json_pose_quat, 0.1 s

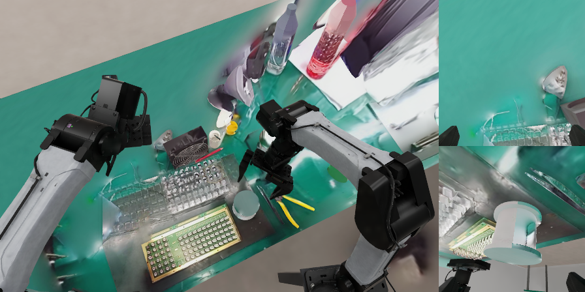R 253 -112 102, -37 41 -83, -54 -82 -17, 95. L 388 209 241, 56 20 -80, 8 -98 -19, 94. Camera 56 9 817, 41 -4 -91, -11 -99 0
{"right": {"position": [0.253, -0.112, 0.102], "rotation": [0.156, -0.923, 0.253, 0.244], "gripper": 0.095}, "left": {"position": [0.388, 0.209, 0.241], "rotation": [0.104, -0.950, -0.007, -0.295], "gripper": 0.094}}

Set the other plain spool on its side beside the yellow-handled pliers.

{"right": {"position": [0.250, -0.105, 0.102], "rotation": [0.154, -0.912, 0.270, 0.266]}, "left": {"position": [0.364, 0.236, 0.258], "rotation": [0.080, -0.960, 0.008, -0.269], "gripper": 0.095}}
